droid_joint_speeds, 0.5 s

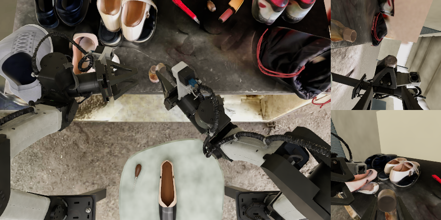R joints 43 107 36 70 6 5, 361 1 652, 80 60 -1, 60 -80 -8, 26. L joints -12 102 42 45 66 -91, 347 80 653, 20 -97 -11, 27 -5 96, 41. Camera 110 4 1251, 24 -1 -97, -2 -100 1

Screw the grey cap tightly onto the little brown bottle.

[0.00, 0.00, 0.00, -0.01, -0.01, 0.01, 0.80, -0.08, 0.08, 0.05, 0.09, -0.10, -0.06, 0.55]
